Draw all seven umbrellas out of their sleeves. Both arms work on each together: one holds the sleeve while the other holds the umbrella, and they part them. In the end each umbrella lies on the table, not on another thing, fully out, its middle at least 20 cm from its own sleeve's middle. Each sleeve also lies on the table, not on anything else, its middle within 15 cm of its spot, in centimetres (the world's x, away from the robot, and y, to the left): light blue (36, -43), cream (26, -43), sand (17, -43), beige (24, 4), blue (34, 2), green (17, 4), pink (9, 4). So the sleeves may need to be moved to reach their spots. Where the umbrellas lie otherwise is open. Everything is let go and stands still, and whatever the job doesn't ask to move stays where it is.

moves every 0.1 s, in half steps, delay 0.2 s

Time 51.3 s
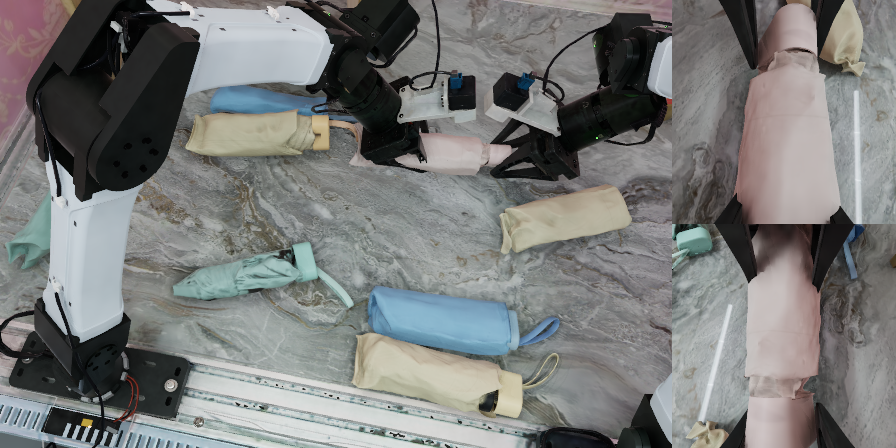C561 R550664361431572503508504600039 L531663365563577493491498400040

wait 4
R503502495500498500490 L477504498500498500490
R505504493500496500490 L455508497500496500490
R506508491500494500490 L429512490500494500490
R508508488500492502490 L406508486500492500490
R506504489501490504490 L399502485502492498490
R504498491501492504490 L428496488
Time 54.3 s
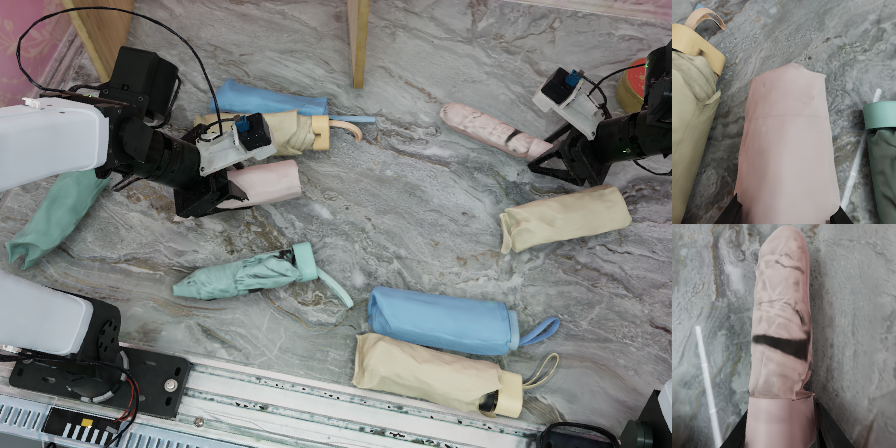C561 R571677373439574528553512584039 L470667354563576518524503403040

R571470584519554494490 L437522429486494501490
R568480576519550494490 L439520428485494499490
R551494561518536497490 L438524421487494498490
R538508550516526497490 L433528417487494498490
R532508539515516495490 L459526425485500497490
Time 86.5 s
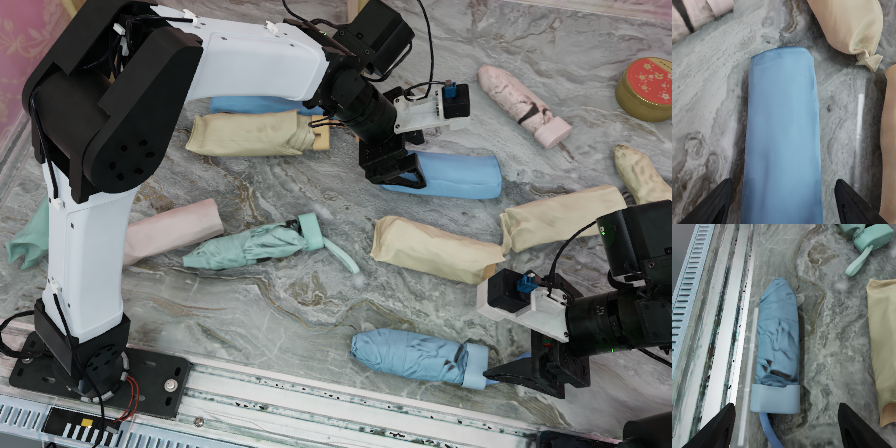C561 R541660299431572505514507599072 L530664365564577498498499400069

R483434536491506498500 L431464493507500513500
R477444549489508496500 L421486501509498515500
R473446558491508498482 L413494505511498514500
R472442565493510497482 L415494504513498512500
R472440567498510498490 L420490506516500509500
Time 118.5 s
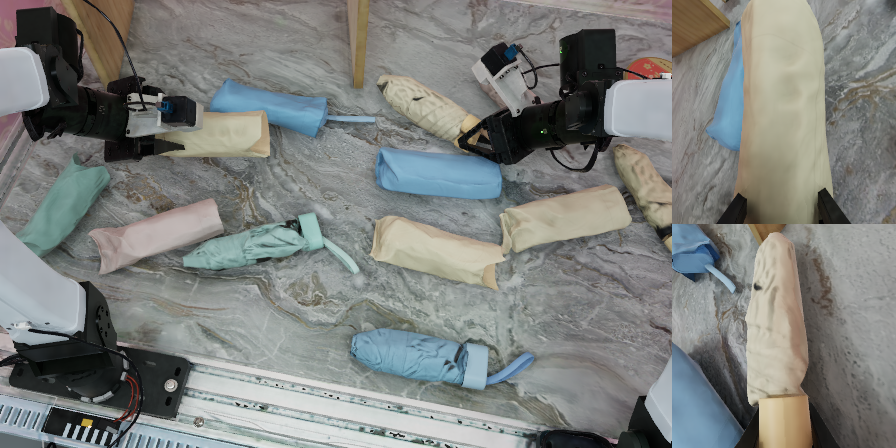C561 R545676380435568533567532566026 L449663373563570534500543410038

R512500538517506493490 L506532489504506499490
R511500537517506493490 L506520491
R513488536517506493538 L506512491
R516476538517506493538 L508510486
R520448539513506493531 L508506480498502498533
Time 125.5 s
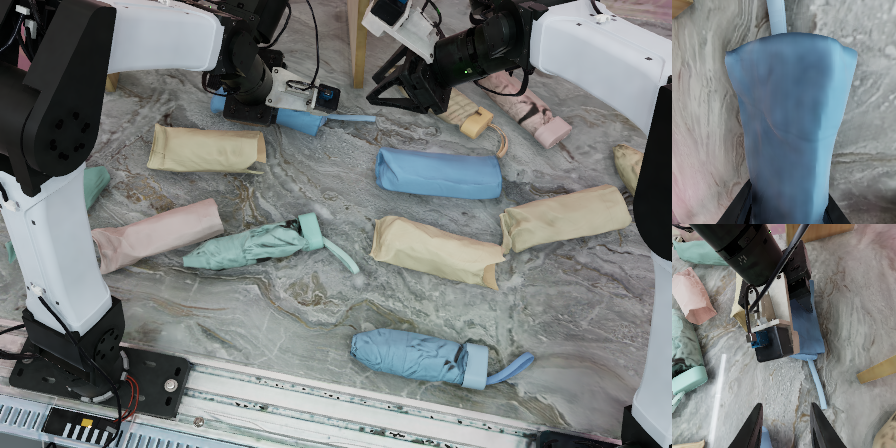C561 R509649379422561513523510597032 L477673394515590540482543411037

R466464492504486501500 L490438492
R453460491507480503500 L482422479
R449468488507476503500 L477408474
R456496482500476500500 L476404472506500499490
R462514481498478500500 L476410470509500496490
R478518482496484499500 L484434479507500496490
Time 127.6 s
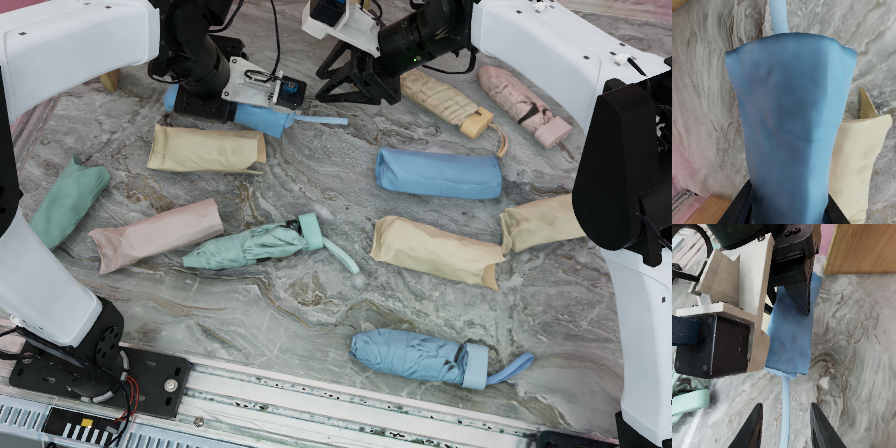C561 R492646376419559499499500600032 L466656381512592537481539410037

R498504492496496501500 L505466503509500494490
R498502492 L505470503509500496490
R499502494 L505480503506500497490
L503492504
L503498504
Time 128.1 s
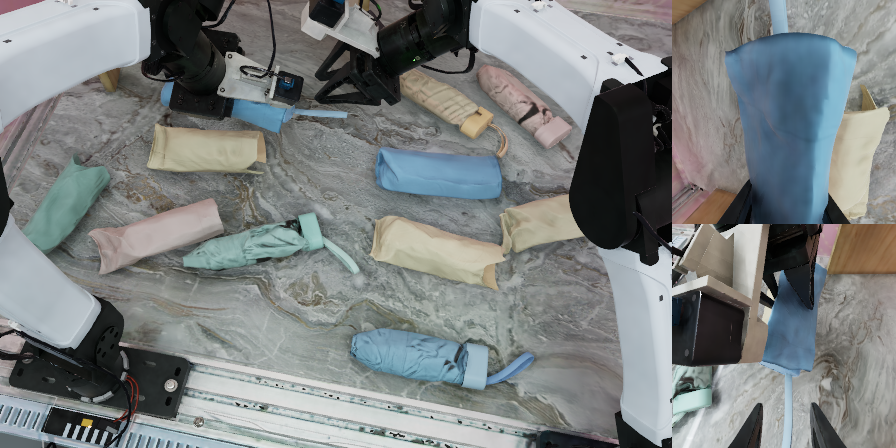C561 R492646376419559497497501600032 L466652381514591540482542411037

L503498504
L503498504
L503498504
L503498504
L503498504
L503498504
L503498504
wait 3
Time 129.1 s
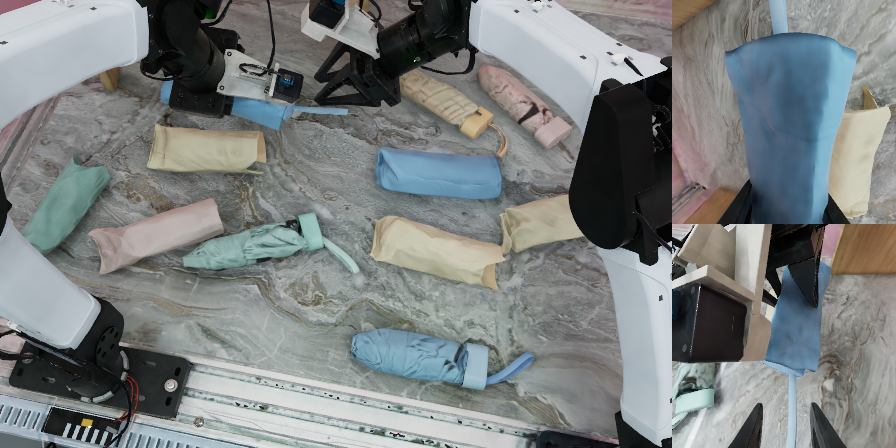C561 R492646375419559496497502600032 L466652381514590540482543411037

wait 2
R491516506500502502500
R484532511
R480546512
R481554508
R485548505
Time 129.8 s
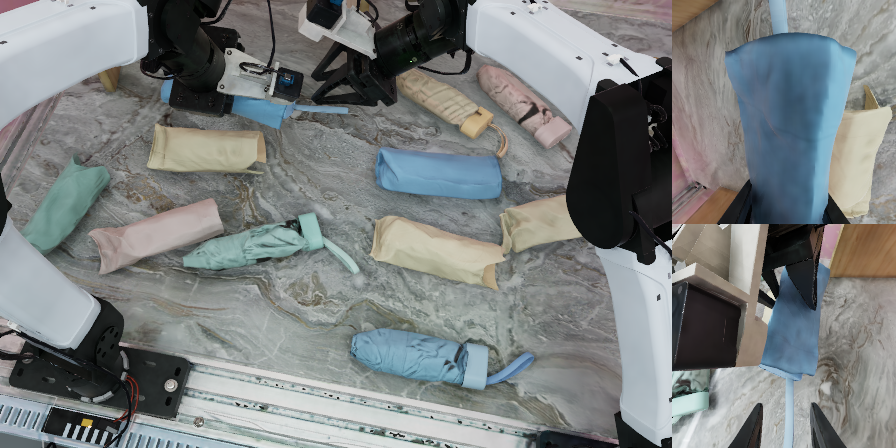C561 R490647376419558497496500600032 L466651381515590541482543411037

R493534504
R494528503
R496528503
R496532501
R496538499496504499500
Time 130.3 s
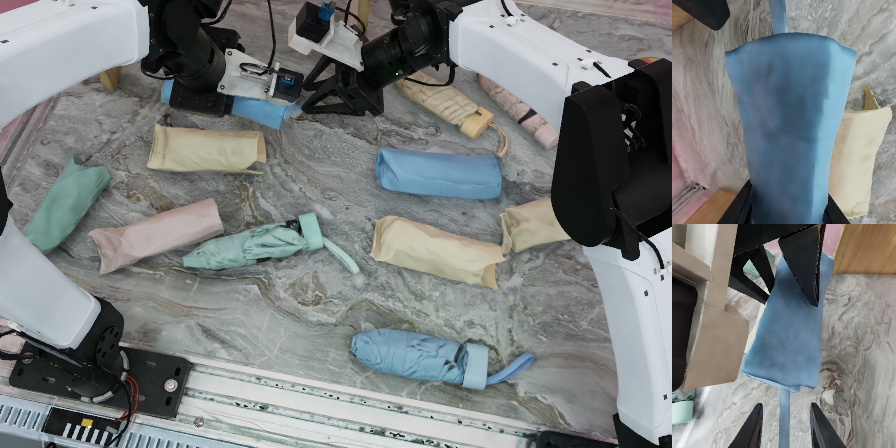C561 R487653377418557497496499600032 L466652381514590540482542411037

R496538499494504499500
R496538501496504499500
R498528500
R502522500
R504518497
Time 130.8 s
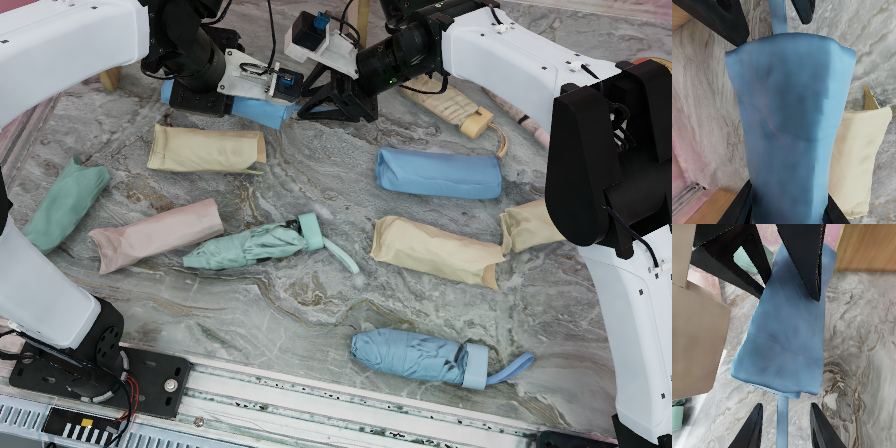C561 R486656378418557497496499600032 L466652381514590540482542411037

R504516499495504497500
R504516497495504497500
R504516497495504497500
R504516497
R504510499
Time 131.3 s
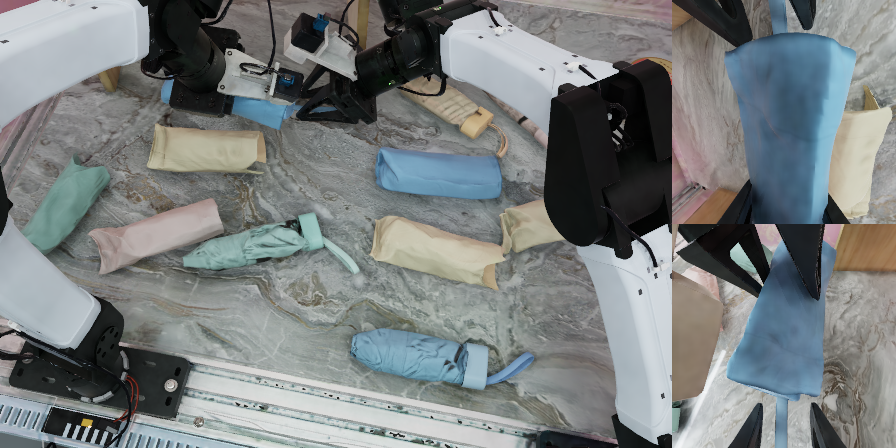C561 R486657378418557497497500600032 L466652381514590540482542411037

R502502502
R503500504502500498468
R502500502502500498468
R500498502500500500489
R500498502500500500493
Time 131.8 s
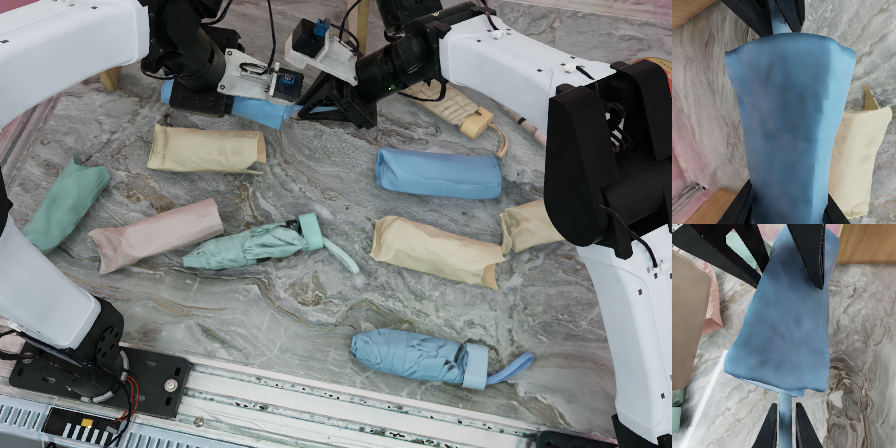C561 R486659377418557497498502600010 L466652381514590540482542411037

R500498502502500500493
R500498502500500500493
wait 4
R522502506502496500493 L480504510
R542506508502494500493 L461508518500496500490
R561512510500492500493 L446512525500494502490
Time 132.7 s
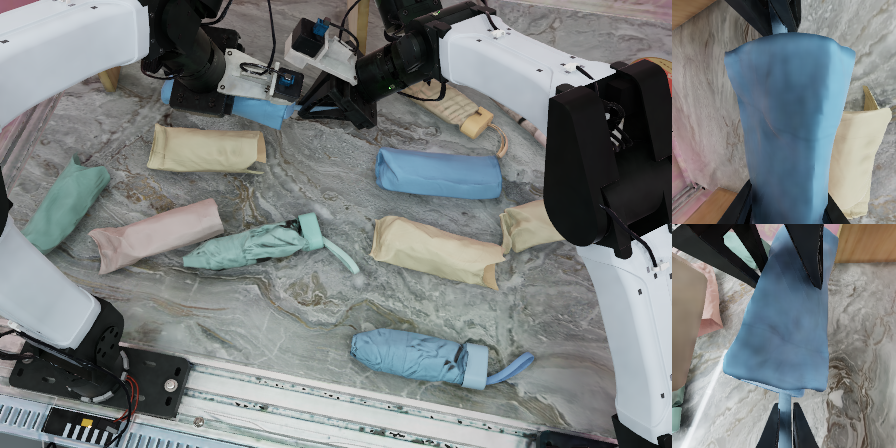C561 R486659377418558497498502600008 L466652381515590540483542411037

R575518510498490500493 L434514529503492504490
R586520512496488503493 L423516531502490508490
R598522509494488503493 L404518531502486512490
R610526509492486502493 L386520531501482516490
R618528507492486502493 L372522531502480522490
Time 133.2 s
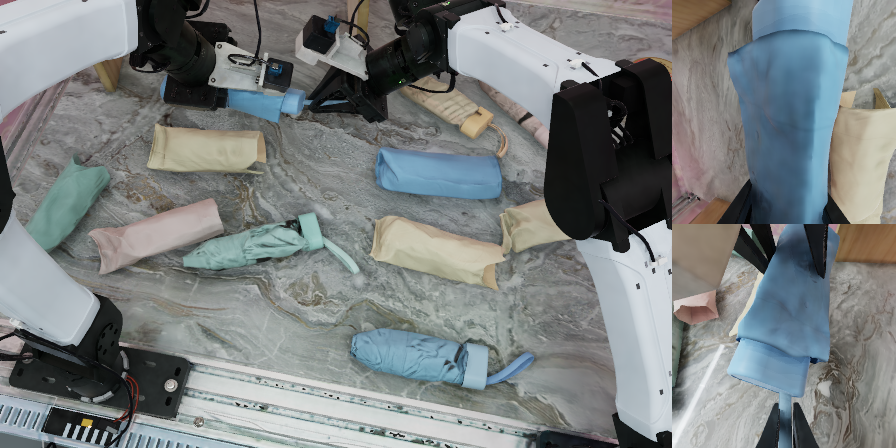C561 R490659380419558497494498600008 L465653384523589539485543411037

R618530509492494502493 L355524528501472526490
R618534509490502502493 L341530523500464533490
R605530504490504500493 L347528520499464537490
R582530510489518504493 L357528510498456533490
R529516511492526512493 L408528489493464518490
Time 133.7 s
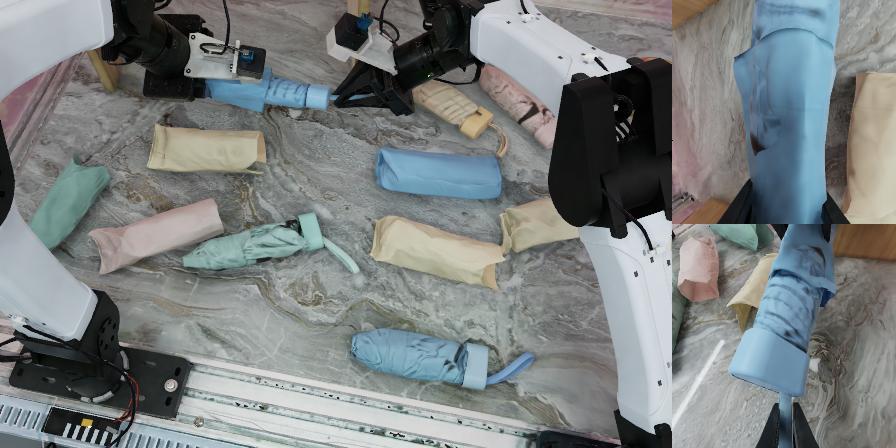C561 R501662384418557494491497600008 L453653390523588542493544411037

R485504509500526518493 L427532480492462510490
R468468525512524522493 L422536475491454504490
R500500500500500500493 L500500500500500500490
R500500500500500500493 L500500500500500500490
R501498496 L508498500
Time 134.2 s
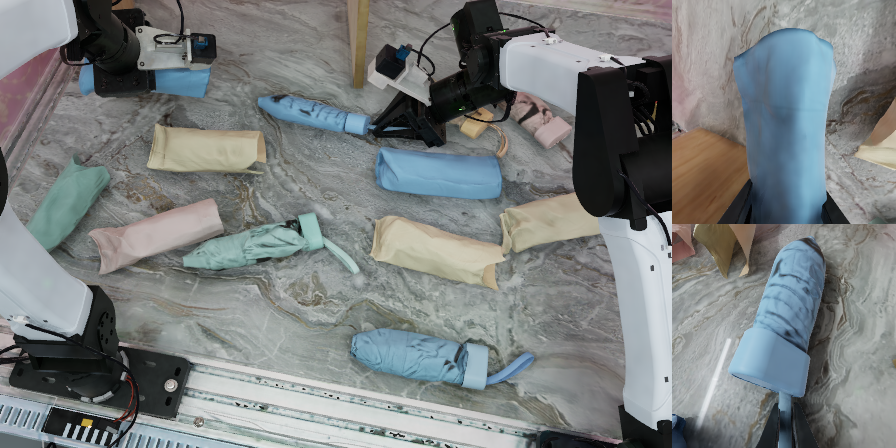C561 R512678384419558498505510599008 L435655393503589546510546412037

R501498494 L498510492
R501498494 L499514486494500501490
R499498494 L499514486
R499498494 L484528481495494495490
R499500494 L466542474498486488490
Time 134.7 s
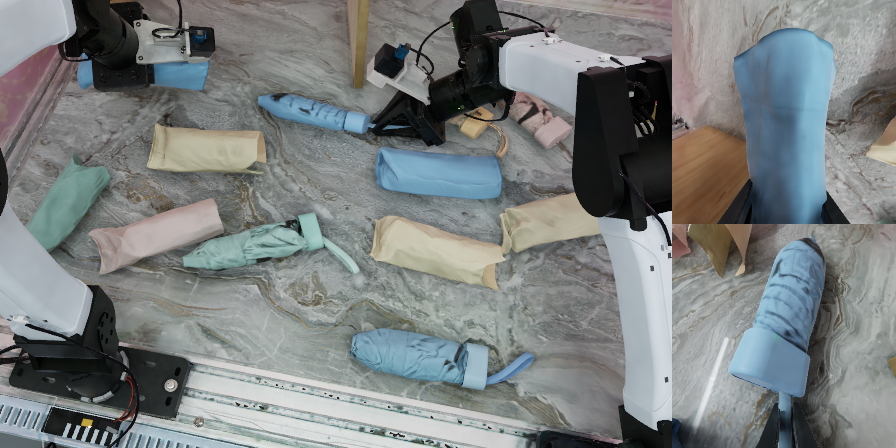C561 R512678384420560498505510599008 L435653394504587549510548413037

R499500496 L453556468499482484490
L448556465500478480490
L454542474506478478490
L462536481510480480490
R500480498498500502525 L473538485509484482490
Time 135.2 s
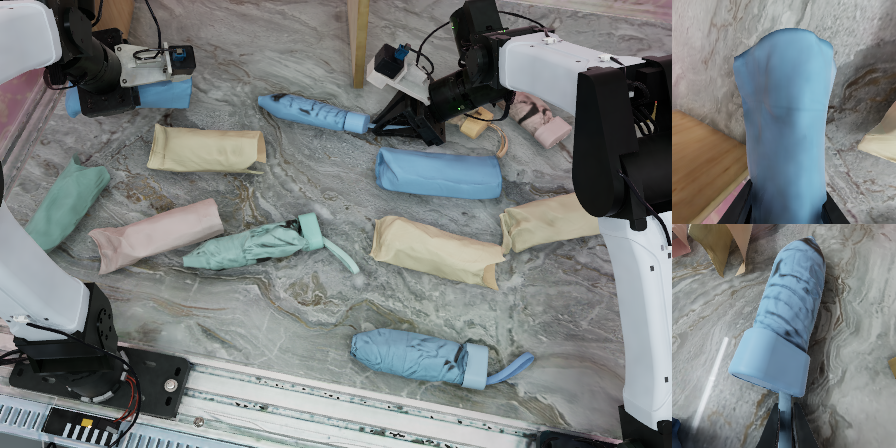C561 R512678384420560498505509599008 L427662390505588547521545413037

R500462500498500502525 L481544487507488484490
R500434502498500502519 L494538491506494489490
R502410508 L500538492502496491490
R502400508 L504536491499498494490
R503388504 L504532487495498495490
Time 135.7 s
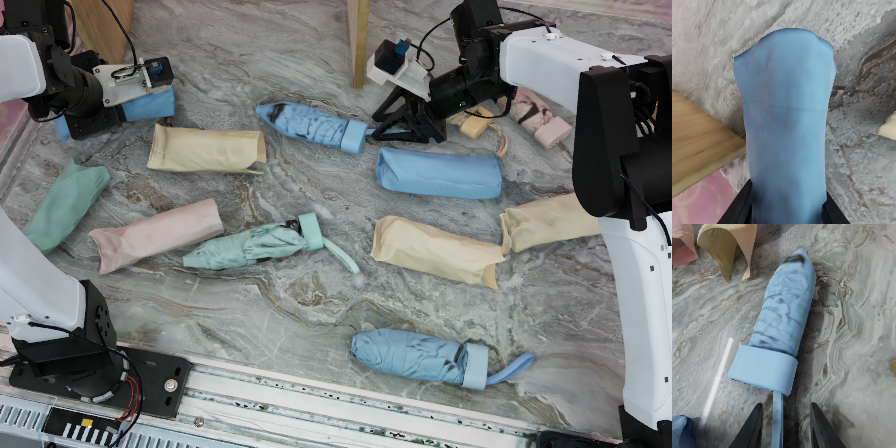C561 R512675384420559496504512599032 L421668389507584553532548419037

R506380499 L505528485495498495490
R506382497 L504524481493498495490
R506390499507500503500 L504526479493498495490
R507402496507500503500 L506526476491500496490
R507424495506500501500 L507516472491500496533
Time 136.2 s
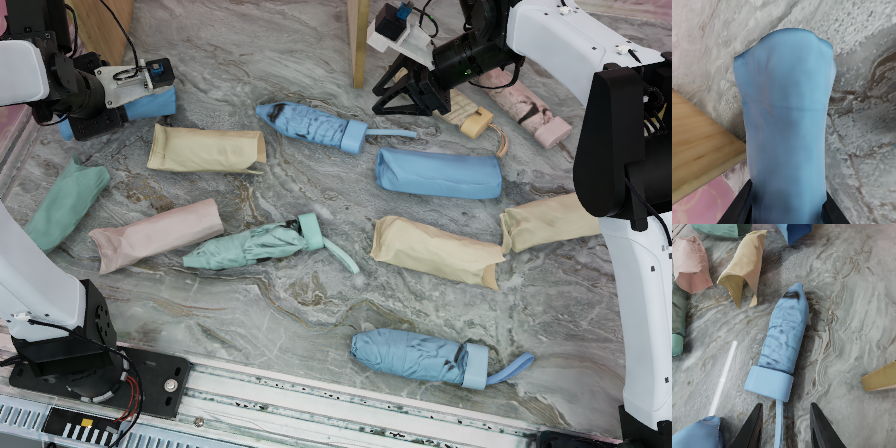C561 R511662386420559495504513599032 L421669391507583555533550420037

R507440495506502501500 L508502470491500496533
R507450496508502500500 L510468466493498497529
R506450501511502502500 L513444463
R506452501511502502500 L513430465
R506454501509502502500 L511432471
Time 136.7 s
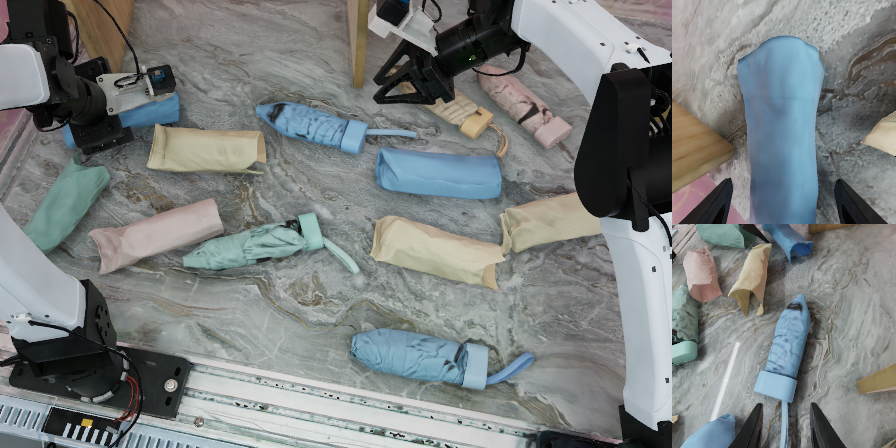C561 R511657385420559494503514599032 L422669387508585552534547418069

R506460501508502500500 L508444478
R504476501 L507452482
R502494500 L507458484
R502510500 L508462486
R502512500 L506464489
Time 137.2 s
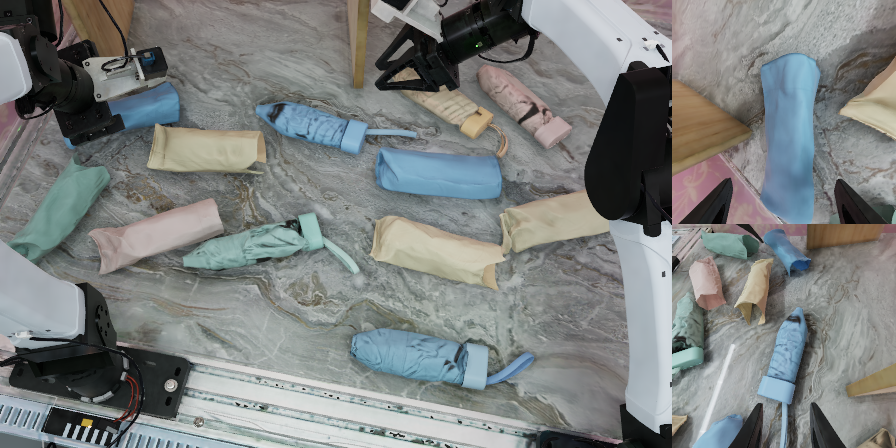C561 R511650385419558497503509600032 L423659384508585553535547419069

R500510502 L506464491
R500508502 L507464493
R500506502 L507464493
R500506502 L507466493
R500506502 L505470495
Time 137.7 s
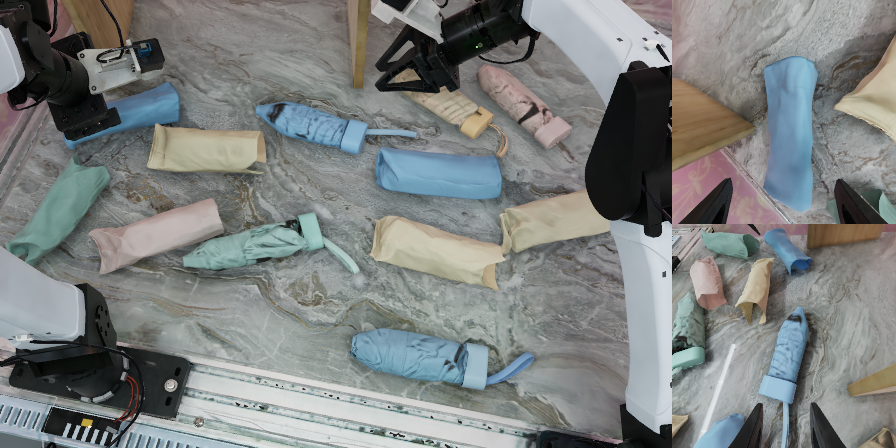C561 R512650385419558497503510599032 L423655383508585551536546418069

R500506502 L505476495
R500506502498500500540 L504478497502502502524
R500506502498500500540 L504480497502502502524
R500504502498500500540 L504478497502502502513
R500504502498500500522 L504478497
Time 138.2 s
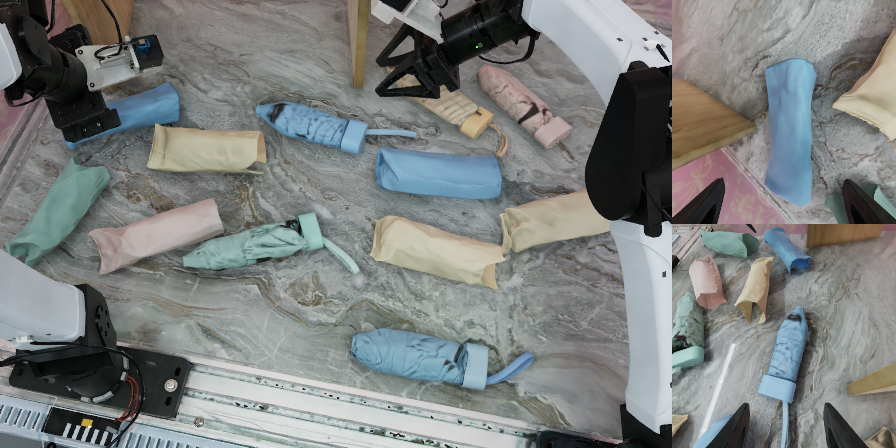C561 R512650385419559497504510599061 L423654382508586551536545418086

R500504502500500500513 L504480499
R498504502 L504488499
R500506502
R500506502
R500506502
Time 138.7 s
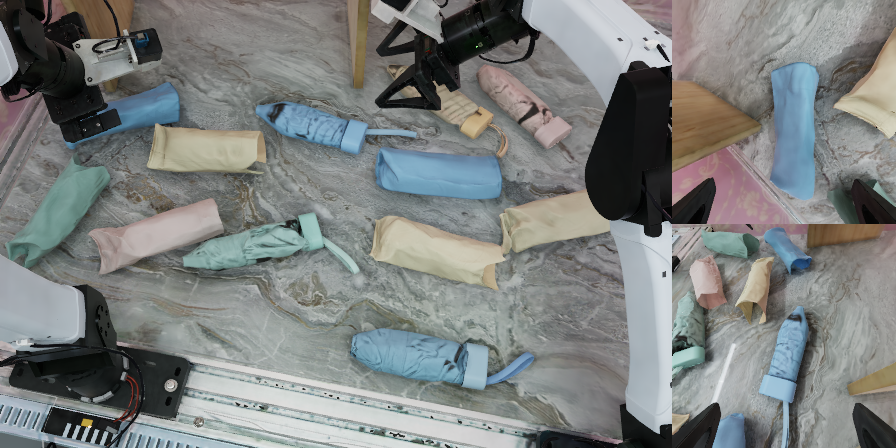C561 R512650385419559497504510599093 L424651382509585552535546419092

R500504502
R500504502
hold
hold
hold
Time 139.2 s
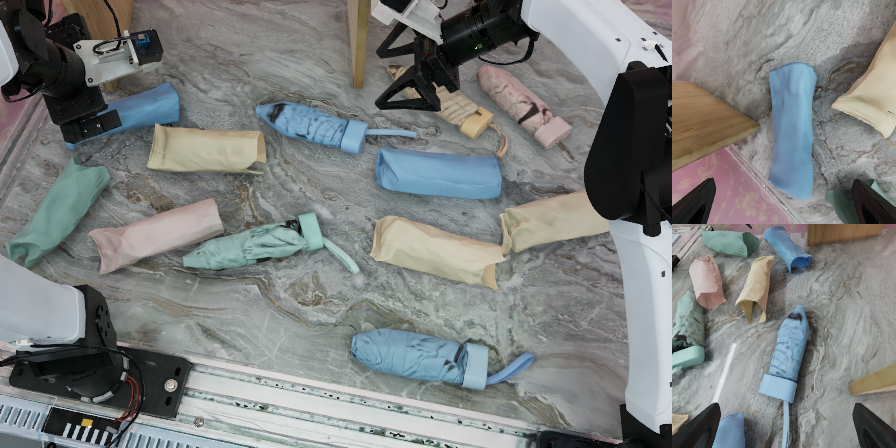C561 R512651385419559497504511599093 L424651382509585552535546418092

hold
hold
hold
hold
hold
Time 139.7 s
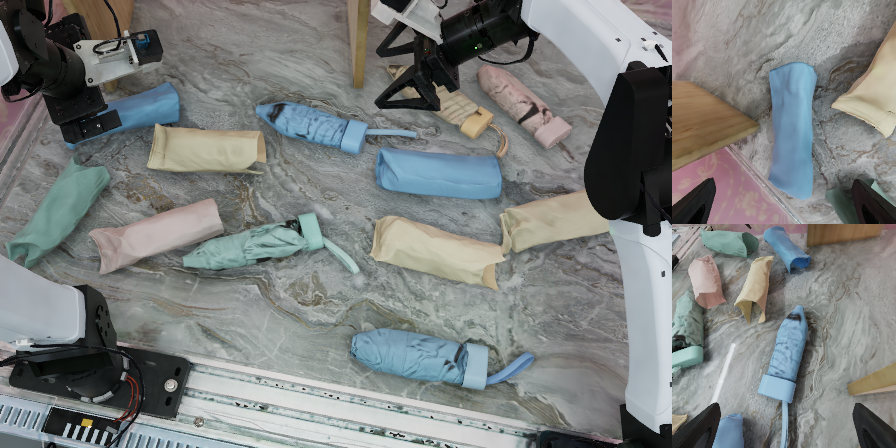C561 R512651385419559497504510599093 L424651382508585552535546418092

hold
hold
hold
hold
hold
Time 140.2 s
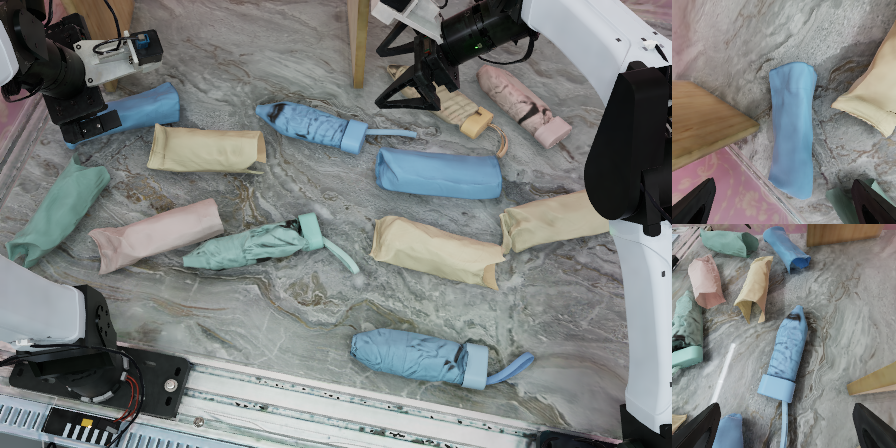C561 R512651385419559497504510599093 L424651382508585552535546418092

done
